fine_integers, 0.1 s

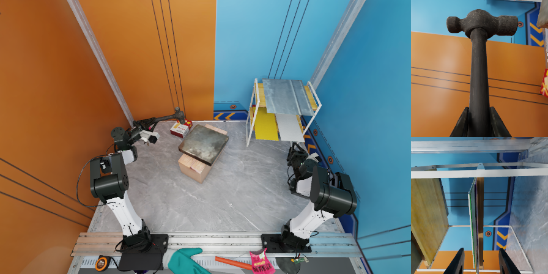R 413 -420 159, 99 -10 -2, -2 0 -100, 36. L 501 296 270, 69 -71 13, 2 -16 -99, 21. Camera -108 28 879, 63 1 -77, 0 -100 -1
41277,-41972,15923,-11742,12978,-12781,3647,50145,29643,27029,-7575,16280,-19315,2113

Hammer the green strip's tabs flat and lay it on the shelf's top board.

41091,-41882,16239,-11644,12675,-12901,3519,50142,29663,27034,-7580,16281,-19314,0
